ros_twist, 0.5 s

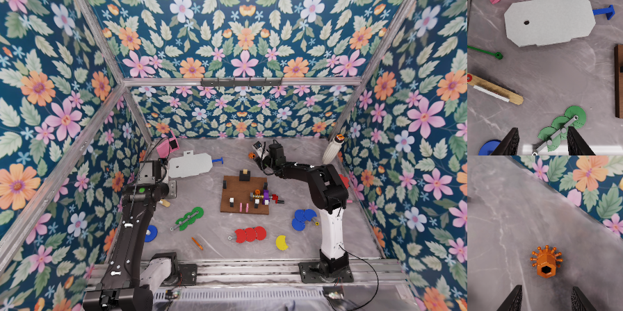R 546 -79 68, 73 44 -52, 61 -77 21, 44. L 270 315 212, 57 1 -82, 1 -100 0, 45. Camera -119 62 883, 64 -1 -77, -1 -100 0

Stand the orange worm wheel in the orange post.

right_twist: {linear: {x: 0.000, y: -0.001, z: 0.000}, angular: {x: 0.00, y: 0.00, z: 0.00}}
right_gripper: {position: 0.044}
left_twist: {linear: {x: 0.000, y: 0.000, z: 0.000}, angular: {x: 0.00, y: 0.00, z: 0.00}}
left_gripper: {position: 0.045}
